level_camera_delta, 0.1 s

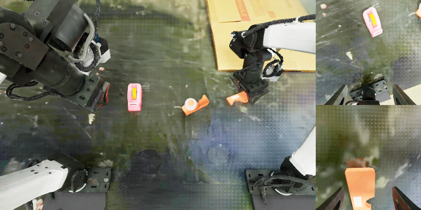R 328 558 323, 23 95 -21, 27 -27 -92, 72. L -163 366 211, 10 97 22, 90 0 -43, 68. Camera 595, 0 89 45, 100 0 0

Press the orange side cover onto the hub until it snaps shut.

R499509506503499501501 L500500500500500500501
